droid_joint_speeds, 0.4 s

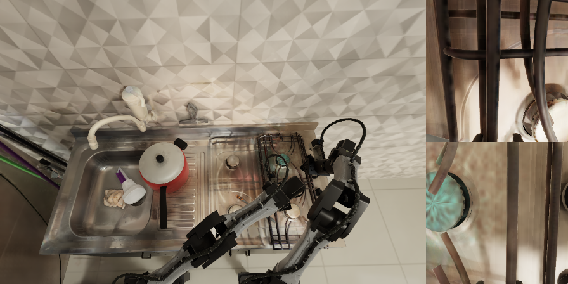R joints -35 136 105 -53 -26 -31, 431 -415 181, 33 30 -90, 1 -95 -31, 21. L joints -59 141 117 -50 1 -61, 280 -264 184, 14 -24 -96, 3 -97 24, 21. Camera 73 -30 1094, 48 1 -88, -2 -100 -3

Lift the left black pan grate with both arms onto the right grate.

[-0.03, -0.83, -0.58, 0.18, 0.44, 0.44, 0.76, 0.06, -0.08, 0.26, -0.62, -0.06, -0.77, 0.49]
